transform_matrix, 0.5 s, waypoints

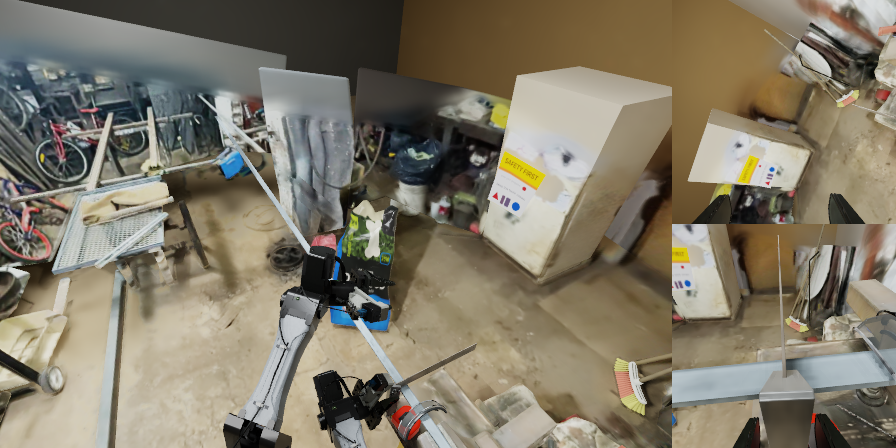R 364 199 159, 93 -31 -22, -32 -95 -1, 32. L 407 283 450, 79 -57 -22, -43 -27 -86, 55. Camera -32 -7 1067, 54 57 -62, 73 -69 0
right matrix: 0.204 -0.315 0.927 0.364 -0.081 -0.949 -0.305 0.199 0.976 -0.013 -0.219 0.159; gripper: 0.032
left matrix: -0.430 -0.430 0.794 0.407 -0.778 -0.269 -0.567 0.283 0.457 -0.862 -0.219 0.450; gripper: 0.055

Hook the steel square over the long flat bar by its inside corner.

right matrix: 0.219 -0.311 0.925 0.352 -0.082 -0.950 -0.300 0.204 0.972 -0.010 -0.234 0.157
left matrix: -0.431 -0.431 0.793 0.407 -0.778 -0.268 -0.568 0.283 0.457 -0.862 -0.219 0.450; gripper: 0.056
